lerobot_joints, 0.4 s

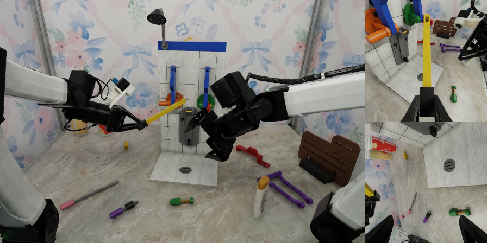R joints 48 68 48 -20 4 75, 241 -42 178, 54 53 -66, -24 -65 -72, 88. L joints -5 77 52 -22 59 34, 303 134 209, 26 -89 -38, -93 -34 15, 18. Camera -317 18 484, 92 -2 -40, -2 -100 1
{"right_j1.pos": 48.3, "right_j2.pos": 68.3, "right_j3.pos": 48.1, "right_j4.pos": -20.3, "right_j5.pos": 3.7, "right_j6.pos": 75.4, "right_grip.pos": 96, "left_j1.pos": -5.0, "left_j2.pos": 76.9, "left_j3.pos": 52.1, "left_j4.pos": -22.5, "left_j5.pos": 59.3, "left_j6.pos": 34.2, "left_grip.pos": 19}

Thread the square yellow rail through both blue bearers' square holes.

{"right_j1.pos": 35.2, "right_j2.pos": 67.4, "right_j3.pos": 49.6, "right_j4.pos": -33.5, "right_j5.pos": -10.0, "right_j6.pos": 54.0, "right_grip.pos": 97, "left_j1.pos": -0.1, "left_j2.pos": 81.4, "left_j3.pos": 60.0, "left_j4.pos": -26.1, "left_j5.pos": 62.9, "left_j6.pos": 49.7, "left_grip.pos": 3}
